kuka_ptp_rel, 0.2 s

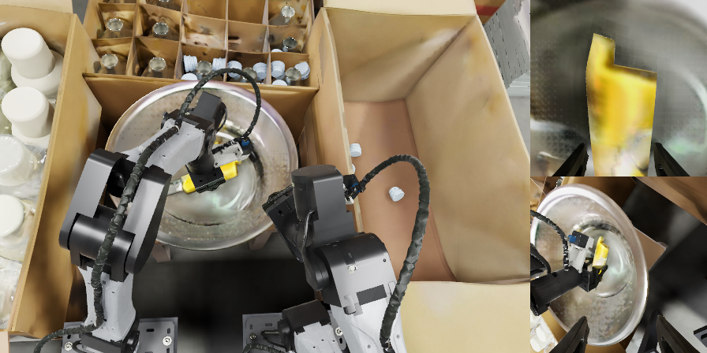R joints 13 48 57 -67 0 67, 197 -122 521, 51 12 -85, -67 -56 -48, 61. L joints -22 115 74 -42 7 46, 345 8 315, 5 -15 -99, -93 -38 1, 60. Camera 12 4 1143, 37 -14 -92, -5 -99 13

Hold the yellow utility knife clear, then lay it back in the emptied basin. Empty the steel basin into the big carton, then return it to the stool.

R: PTP_REL {A1 -0.07, A2 -0.13, A3 0.01, A4 -0.02, A5 -0.11, A6 -0.04}
R: GRIP(61.4)
L: PTP_REL {A1 0.03, A2 -0.11, A3 1.03, A4 -1.44, A5 0.13, A6 0.07}
L: GRIP(61.2)
